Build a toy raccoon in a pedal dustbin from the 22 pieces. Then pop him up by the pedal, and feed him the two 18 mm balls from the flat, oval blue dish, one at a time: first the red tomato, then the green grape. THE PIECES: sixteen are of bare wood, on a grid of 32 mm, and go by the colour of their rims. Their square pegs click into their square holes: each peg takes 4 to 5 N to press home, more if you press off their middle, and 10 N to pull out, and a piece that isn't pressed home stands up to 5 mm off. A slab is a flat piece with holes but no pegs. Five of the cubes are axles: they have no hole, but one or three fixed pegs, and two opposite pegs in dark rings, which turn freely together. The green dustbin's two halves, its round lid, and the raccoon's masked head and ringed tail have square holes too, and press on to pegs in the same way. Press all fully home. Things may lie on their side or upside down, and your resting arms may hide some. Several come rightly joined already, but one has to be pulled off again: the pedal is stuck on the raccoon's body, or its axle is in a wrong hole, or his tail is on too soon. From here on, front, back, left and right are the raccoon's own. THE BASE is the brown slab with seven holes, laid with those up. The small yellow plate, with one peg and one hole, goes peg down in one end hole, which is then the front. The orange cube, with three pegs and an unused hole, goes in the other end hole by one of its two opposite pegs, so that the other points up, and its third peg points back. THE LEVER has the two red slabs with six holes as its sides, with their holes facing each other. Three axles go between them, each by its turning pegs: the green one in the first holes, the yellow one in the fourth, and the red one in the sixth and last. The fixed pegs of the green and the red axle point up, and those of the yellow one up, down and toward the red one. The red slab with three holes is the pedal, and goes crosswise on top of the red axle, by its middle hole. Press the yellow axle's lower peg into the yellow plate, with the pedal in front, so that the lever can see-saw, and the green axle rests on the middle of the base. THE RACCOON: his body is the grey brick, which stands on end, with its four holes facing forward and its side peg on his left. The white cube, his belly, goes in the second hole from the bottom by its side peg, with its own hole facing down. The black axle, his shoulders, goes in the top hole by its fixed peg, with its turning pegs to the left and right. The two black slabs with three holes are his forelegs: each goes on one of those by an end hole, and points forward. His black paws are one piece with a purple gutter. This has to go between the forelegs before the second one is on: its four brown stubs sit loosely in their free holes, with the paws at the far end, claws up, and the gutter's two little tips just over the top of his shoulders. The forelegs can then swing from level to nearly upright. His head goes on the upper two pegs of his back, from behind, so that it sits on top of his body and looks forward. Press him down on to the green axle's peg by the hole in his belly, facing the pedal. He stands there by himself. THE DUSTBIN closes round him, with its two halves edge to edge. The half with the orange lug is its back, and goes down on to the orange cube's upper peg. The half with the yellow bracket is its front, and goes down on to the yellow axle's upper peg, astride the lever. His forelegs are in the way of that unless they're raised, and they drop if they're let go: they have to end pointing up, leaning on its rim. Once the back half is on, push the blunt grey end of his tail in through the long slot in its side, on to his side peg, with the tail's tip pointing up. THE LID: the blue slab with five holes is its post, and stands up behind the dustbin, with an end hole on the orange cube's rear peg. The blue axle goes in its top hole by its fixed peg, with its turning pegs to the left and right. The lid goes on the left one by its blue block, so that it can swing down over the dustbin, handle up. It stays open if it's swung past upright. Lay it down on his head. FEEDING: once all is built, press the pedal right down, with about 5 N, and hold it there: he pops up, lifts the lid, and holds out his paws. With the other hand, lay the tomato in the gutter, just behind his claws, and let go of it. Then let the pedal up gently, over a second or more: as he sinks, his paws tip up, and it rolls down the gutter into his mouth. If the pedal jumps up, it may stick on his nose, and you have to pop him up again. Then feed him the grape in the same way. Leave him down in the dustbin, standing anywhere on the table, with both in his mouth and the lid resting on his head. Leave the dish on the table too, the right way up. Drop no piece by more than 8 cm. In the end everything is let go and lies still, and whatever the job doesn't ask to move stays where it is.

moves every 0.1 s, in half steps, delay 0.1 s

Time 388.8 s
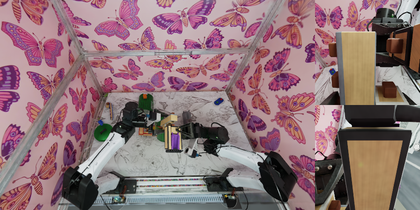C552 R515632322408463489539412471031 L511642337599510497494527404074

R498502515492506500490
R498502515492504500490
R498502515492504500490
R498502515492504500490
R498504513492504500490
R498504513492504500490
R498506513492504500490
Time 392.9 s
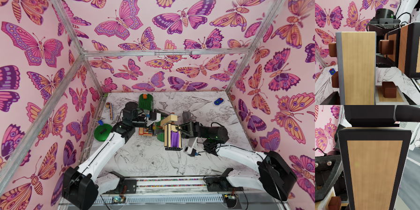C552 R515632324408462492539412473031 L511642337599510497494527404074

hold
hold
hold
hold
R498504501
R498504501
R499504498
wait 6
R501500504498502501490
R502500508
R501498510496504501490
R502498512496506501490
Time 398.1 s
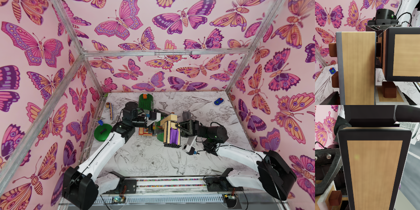C552 R515632328408461498539412474031 L511642338599511497494526404074

R513486569487518506490 L505490440506530494490
R515486575483524507490 L504486432506534492490
R513486571484524509490 L505488434506534492490
R513486569486524508490 L505488434506534492490
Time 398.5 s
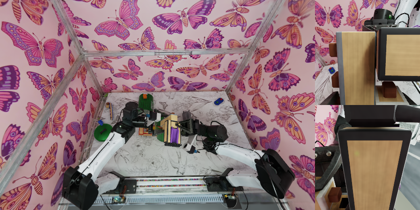C552 R515632329408461497539411474031 L511643337599511497494525403074

R513486569486524508490 L505488434506532492490
R513486569486524508490 L505488434506532492490
R508488554489518505490 L503490449506526494490
R505490543491512505490 L502490460505520494490
R502490533495510504490 L501492468505516496490
R501492531495508504490 L501492470505516496490
R499492525496506501490 L501492477503512497490
R500494519498502501490 L500494481503510497490
R498494513498500501490 L500494487503506497490
R496496507500498500490 L500494492502504499490
R497496503502496499490 L499496496502502499490
R496496501 L498496499
R495496497504494499490 L498496501502500499490
R495496497502494499490 L498496501
R495498497502494499490
R495496497504494499490 L500496500
R495496497502494499490 L499496498
R495496497502494499490 L499496498
R495496497502494499490 L500496500
R495496497502494499490
R495498497502494499490
R495496497501494498490 L500496500
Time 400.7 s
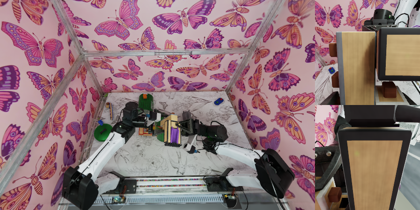C552 R515632329408461496539411475031 L511643337599511497494525403074

R497496497501494498490 L500496500
R497496497501494498490 L500496500
R497498497
R497498497
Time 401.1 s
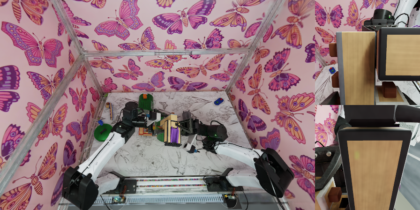C552 R515632329408461495539411474031 L511643338599511497494526404074

R497498497
R497498497
R497498497
R497498497
R497500497
R497500497
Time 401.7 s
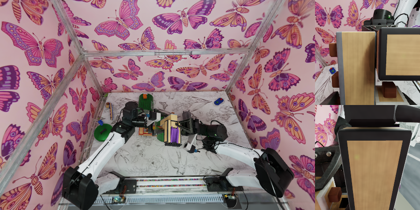C552 R515631329408461495539412474031 L511642338599511497494526404074

R497500497
R497502497
R497502497
R497502497
R497502497
R497502497
R497502497499498498525
R499502496500498500525
R499502496500498500523
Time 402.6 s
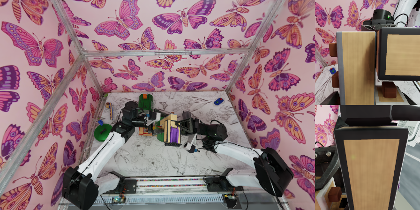C552 R515631329408461494539412474043 L511642337599510496493527404074

R499506496 L501502504
R497506497 L500504506496494501490
R497508497 L500504506496494501490
R497508497 L500504506498494501490
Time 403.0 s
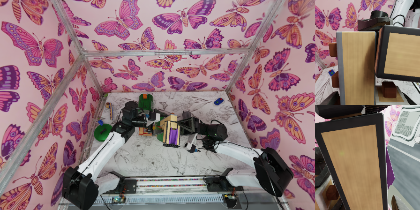C552 R515630329408460494540412475055 L511642337599510495492528404074

R497508497 L500504506496494501490
R498508499 L500506506496494501490
R498508499 L500506506497494503490
R497508497 L500506506495494504490
